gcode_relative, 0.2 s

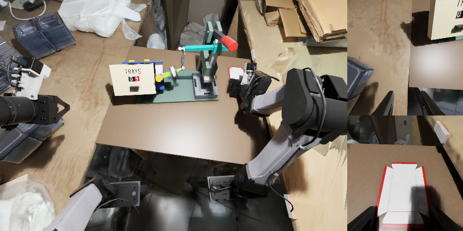R 462 -341 12, 86 -12 -49, -13 -99 0, 79. L 241 317 226, 52 -7 -85, -14 -99 0, 38. Camera 32 10 599, 41 -4 -91, -6 -100 1

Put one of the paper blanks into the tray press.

T1 G91 G1 X-1.6 Y1.5 Z6.4 A0.1 B0.7 C0.0 S78.1
